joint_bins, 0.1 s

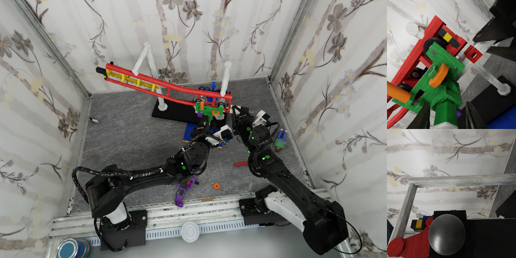R joints 21 50 29 23 8 92, 331 -205 292, 98 21 1, 0 3 -100, 19. L joints -70 97 62 35 -49 50, 285 -95 295, 93 -36 0, -23 -58 -78, 41. Camera -129 -4 961, 50 -3 -86, -10 -99 -2

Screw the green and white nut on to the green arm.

128 128 128 128 128 128 10 128 128 129 127 128 92 111
